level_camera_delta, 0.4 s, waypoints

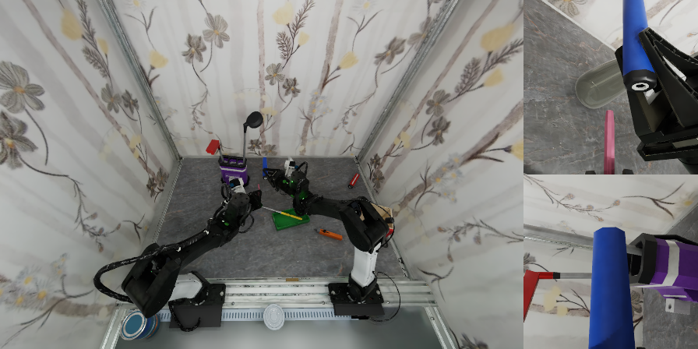R 28 680 566, -72 7 69, 21 97 12, 24. L -8 691 457, 45 32 84, 69 -72 -9, 14. Camera 897, 1 78 63, 100 -1 0

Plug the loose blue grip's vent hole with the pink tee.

R482473497513494515476 L512482499506504496486
